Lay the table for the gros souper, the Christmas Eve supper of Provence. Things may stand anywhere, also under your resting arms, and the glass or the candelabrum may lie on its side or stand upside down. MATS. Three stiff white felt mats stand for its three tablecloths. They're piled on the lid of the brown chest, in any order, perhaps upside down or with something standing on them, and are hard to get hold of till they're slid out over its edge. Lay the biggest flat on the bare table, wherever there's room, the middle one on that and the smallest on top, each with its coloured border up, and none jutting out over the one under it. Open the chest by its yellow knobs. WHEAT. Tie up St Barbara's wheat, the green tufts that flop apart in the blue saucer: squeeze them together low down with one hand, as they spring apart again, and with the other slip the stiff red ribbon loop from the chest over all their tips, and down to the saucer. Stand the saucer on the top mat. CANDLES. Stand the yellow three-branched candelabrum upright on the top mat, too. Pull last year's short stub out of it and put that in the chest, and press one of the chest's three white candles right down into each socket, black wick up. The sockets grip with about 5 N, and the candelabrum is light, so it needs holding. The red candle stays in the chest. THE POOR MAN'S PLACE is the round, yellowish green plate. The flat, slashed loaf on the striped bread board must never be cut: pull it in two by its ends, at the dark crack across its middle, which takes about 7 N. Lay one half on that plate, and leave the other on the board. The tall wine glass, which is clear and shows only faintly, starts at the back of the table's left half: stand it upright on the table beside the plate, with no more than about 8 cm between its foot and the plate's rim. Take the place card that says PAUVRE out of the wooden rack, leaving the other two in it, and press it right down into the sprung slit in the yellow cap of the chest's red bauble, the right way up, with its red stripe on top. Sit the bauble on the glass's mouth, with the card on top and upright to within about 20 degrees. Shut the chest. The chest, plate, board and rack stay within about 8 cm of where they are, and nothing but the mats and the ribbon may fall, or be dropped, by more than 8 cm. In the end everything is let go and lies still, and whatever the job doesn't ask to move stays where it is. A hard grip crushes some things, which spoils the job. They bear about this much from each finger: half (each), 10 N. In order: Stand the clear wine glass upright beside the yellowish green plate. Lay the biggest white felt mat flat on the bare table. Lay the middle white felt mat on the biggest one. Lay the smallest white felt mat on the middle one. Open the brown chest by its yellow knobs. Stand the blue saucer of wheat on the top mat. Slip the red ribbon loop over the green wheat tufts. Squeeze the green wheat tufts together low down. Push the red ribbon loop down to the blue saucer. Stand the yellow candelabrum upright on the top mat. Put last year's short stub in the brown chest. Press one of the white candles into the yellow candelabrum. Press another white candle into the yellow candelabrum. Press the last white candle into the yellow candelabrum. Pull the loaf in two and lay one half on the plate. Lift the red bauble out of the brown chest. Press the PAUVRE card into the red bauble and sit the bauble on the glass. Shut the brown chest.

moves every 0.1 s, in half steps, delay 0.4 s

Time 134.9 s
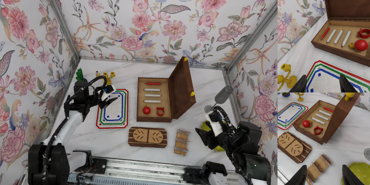C557 R567666314460558571587499550056 L465678364571540558549531419053

L435504494508478483500
L434502500508476483500
L430502508510476483500
L435504510509476485500
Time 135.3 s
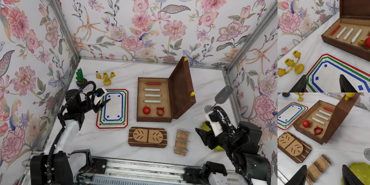C557 R567666314460558571587499550056 L453681362563534570564530429053

L434506520509476485500
L432508530510474483500
L431512532508474483500
L429514541509472485500
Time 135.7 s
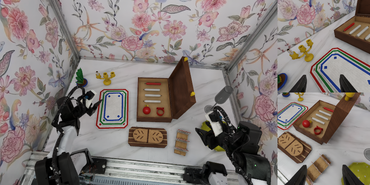C557 R567666314460558571587499550056 L440683362551528581577527442053

L426508549511470487500
L427512553511468487500
L425512559511466489500
L424506565513466489500
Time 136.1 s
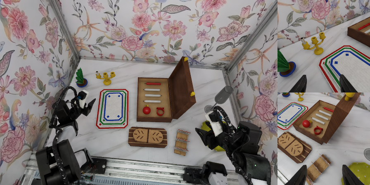C557 R567666314460558571587499550056 L430688365541524588587520454053

L420502572513464491500
L435488558516472495500
L441492560514474495500
L446506563509476493500
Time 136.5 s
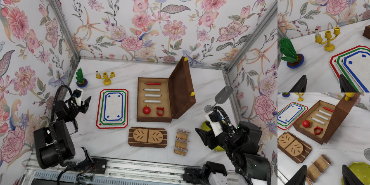C557 R567666314460558571587499550056 L420695372529524593594513467053

L442522572505476491500
L457516554505482493500
L466510549505484493500
L472506549508486495500
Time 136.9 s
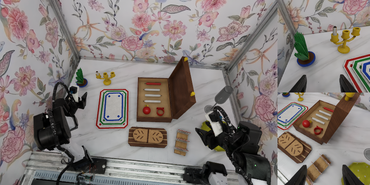C557 R567666314460558571587499550056 L413697379518522596597509480053

L473510551506486495500
L474514545506488495500
L477510536506490495500
L483506530506492497500
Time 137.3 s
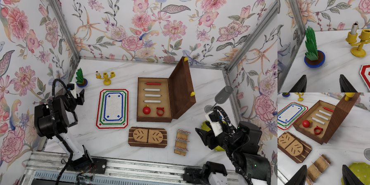C557 R567666314460558571587499550056 L405702388508522597599505491053

L486504527506494497500
L490502525506494499500
L488504525506494499500
L488504525506496497500
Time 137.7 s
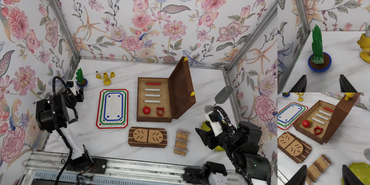C557 R567666314460558571587499550056 L401705393502523597600502497053

L488506525506496497500
L490504521506496499500
L495502514
L499500512
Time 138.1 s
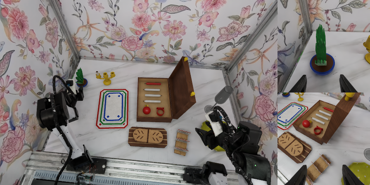C557 R567666314460558571587499550056 L400706396500523597600502500053

L499498512
L499498512
L499498512
L501498510
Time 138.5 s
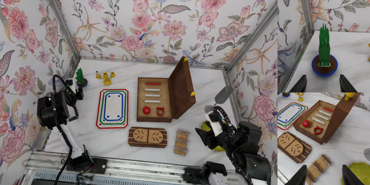C557 R567666314460558571587499550056 L398707397498523597600501502053

L501496506
L500496502
hold
hold
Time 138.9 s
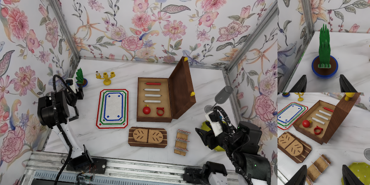C557 R567666314460558571587499550056 L398707398498522598600501502053

hold
hold
hold
L499510514
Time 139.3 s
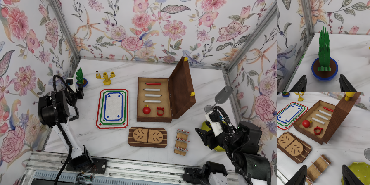C557 R567666314460558571587499550056 L398706399498520598600501502053

L500516526
L502522544
L503524552
L501522556
L499522554
L498522548
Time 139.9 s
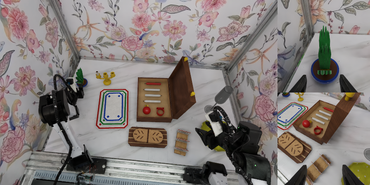C557 R567666314460558571587499550056 L398708402498520598600501502053

L498522542494498497500
L497522528494498497500
L497520516494500497500
L498520504492500497500
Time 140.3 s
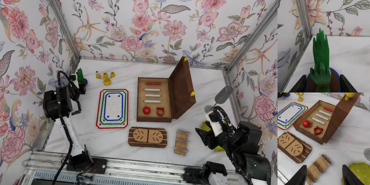C557 R567666314460558571587499550056 L399710411499517598600502501053

L500518500492500497500
L500514498494500497485
L500510500494500497485
L500510500496500498492
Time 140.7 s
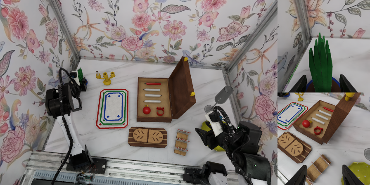C557 R567666314460558571587499550056 L398711417498517599600502501053

L500510500
L500508498
L500508498
L500506498498500498482
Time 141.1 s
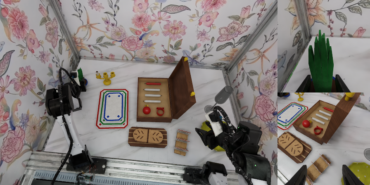C557 R567666314460558571587499550056 L398712417498518598600501501039

L500502500498500500482
L500502500500500500491
hold
hold
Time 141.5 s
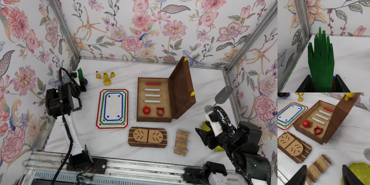C557 R567666314460558571587499550056 L398713417499520598600501501035

hold
L500500500500500500491
L500500500500500500491
L500500500500500500492
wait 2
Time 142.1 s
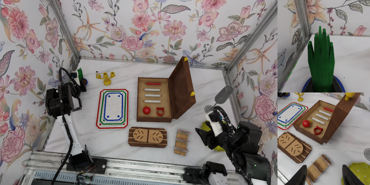C557 R567666314460558571587499550056 L398713417499520598600501501023

L502496498496500498490
L504490496494502499490
L511468491490508499490
L517448484488514499490
L529416465486526501490
L540388450489538507490
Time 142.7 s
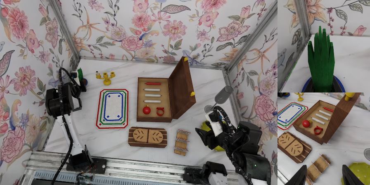C557 R567666314460558571587499550056 L398713417499520598600501501022

L550364435493546509490
L556360427497548508490
L577380419497550508490
L595400415495552507490
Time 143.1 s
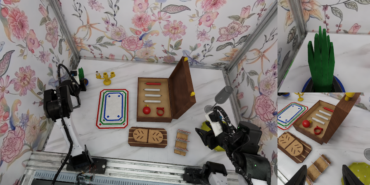C557 R567666314460558571587499550056 L401710415504527596600498497022

L603432422496548504490
L602452430498544502490
L601466439500542502490
L605480444504542502490
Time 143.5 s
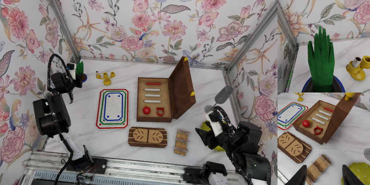C557 R567666314460558571587499550056 L409686407524528593597503475022

L604482446508542501490
L602484449512540501490
L596492453512540501490
L592500455514542499490
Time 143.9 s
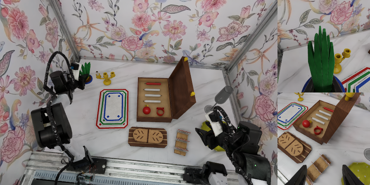C557 R567666314460558571587499550056 L422679399541530586590502457022

L587502460518540498490
L583514462518542498490
L579530465518544496490
L571536465516544497490
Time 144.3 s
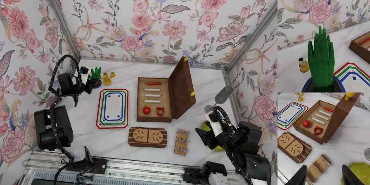C557 R567666314460558571587499550056 L436683393556531577581500441022

L563544466512542495490
L558540471512540495490
L550538473510536495490
L536520477510528497490
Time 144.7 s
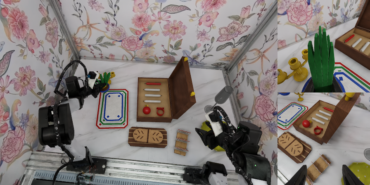C557 R567666314460558571587499550056 L446687389568527568571500429022

L530510479512526497490
L526506482516524497490
L527510484514524495490
L525508484512524495490
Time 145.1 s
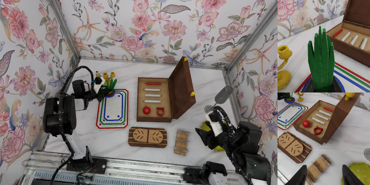C557 R567666314460558571587499550056 L455699386579526555558496418022

L523498486514522497490
L517488490514518497490
L515490491514516497490
L515494489512514497490
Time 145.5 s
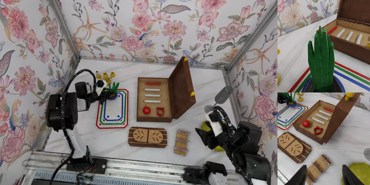C557 R567666314460558571587499550056 L458704384584525549551496414022

L515500489510514497490
L513498489510514497490
L511494489508512497490
L509490491508510497490
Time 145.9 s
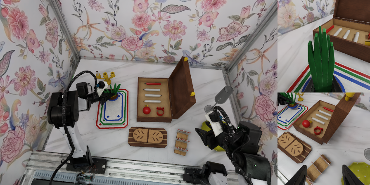C557 R567666314460558571587499550056 L459705384586523546548497412022

L509486491510510497490
L509486491508510497490
L509486491508510497490
L509486489508510497490
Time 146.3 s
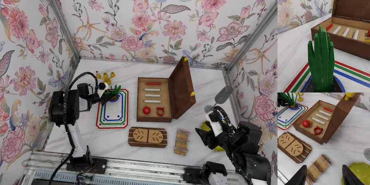C557 R567666314460558571587499550056 L459708384587523544546498411022

L509486489506510495490
L509488491506508497490
L505490493504506498490
L504492496
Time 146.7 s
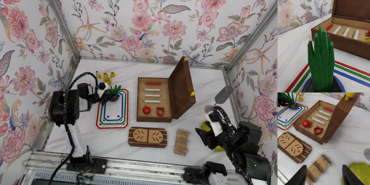C557 R567666314460558571587499550056 L460708384587523544545499411022

L502494498
L500496500
hold
hold
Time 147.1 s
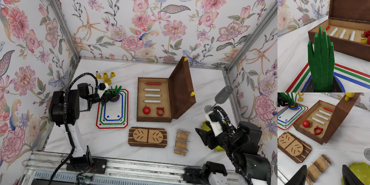C557 R567666314460558571587499550056 L461707383589521541542500409022

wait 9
L498502502500502500490
L500508502
L500516502500506500490
L500524498500510498490
L500528496498510498490
L499534492492508499490
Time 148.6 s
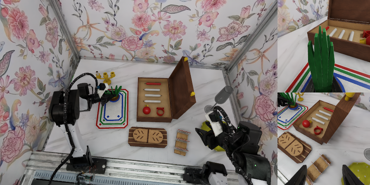C557 R567666314460558571587499550056 L461706382589520541541501409022

L499534490490506497509
L499530490490504497500
L499530492490502497500
L497528492490502497500
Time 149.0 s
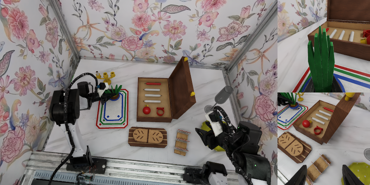C557 R567666314460558571587499550056 L461705384590519539539505408022

L497528492490502497500
L499524494490502499515
L500512496494500499515
L498504498498500500509
